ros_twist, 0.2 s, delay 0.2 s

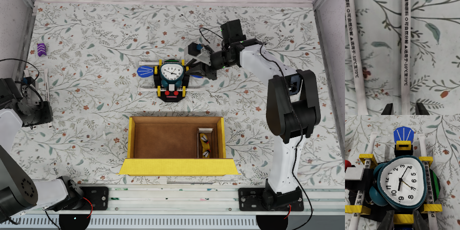R 425 -51 65, 1 83 -56, 100 -1 0, 24. L 271 435 34, 34 8 -94, 21 -98 0, 23. Camera -6 11 867, 31 -1 -95, 1 -100 1

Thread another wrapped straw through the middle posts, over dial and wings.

right_twist: {linear: {x: 0.000, y: 0.000, z: 0.000}, angular: {x: 0.00, y: 0.00, z: 0.00}}
right_gripper: {position: 0.015}
left_twist: {linear: {x: -0.001, y: -0.001, z: -0.003}, angular: {x: 0.00, y: 0.00, z: 0.00}}
left_gripper: {position: 0.022}
